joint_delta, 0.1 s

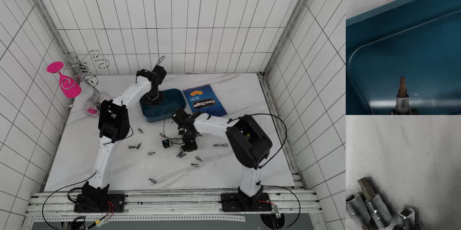R joints 41 107 67 -45 -8 -60, 243 -54 14, -3 17 -99, 98 21 1, 10. L joints -25 140 130 -71 -6 -23, 469 96 68, 19 2 -98, -3 -100 -3, 10. Camera -175 -3 909, 57 0 -82, 0 -100 -1

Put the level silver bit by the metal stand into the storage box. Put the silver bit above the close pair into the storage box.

R500503494506499502490 L499477405641544689490
